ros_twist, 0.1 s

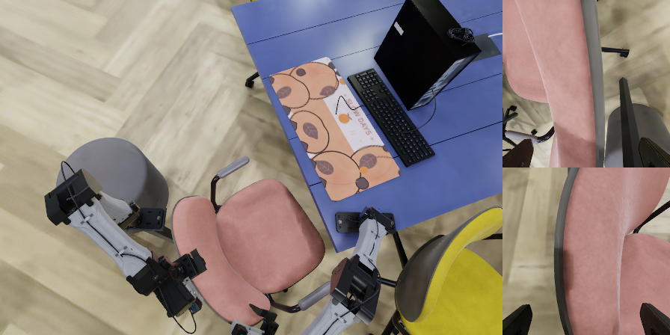R -307 4 25, 44 63 -64, 87 -48 13, 92. L -167 177 61, 12 -20 -97, -53 82 -23, 92. Camera -182 -13 978, 36 1 -93, 2 -100 0

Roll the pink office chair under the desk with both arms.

right_twist: {linear: {x: 0.013, y: 0.019, z: -0.012}, angular: {x: 0.00, y: 0.00, z: 0.00}}
right_gripper: {position: 0.092}
left_twist: {linear: {x: 0.006, y: -0.004, z: -0.030}, angular: {x: 0.00, y: 0.00, z: 0.00}}
left_gripper: {position: 0.092}
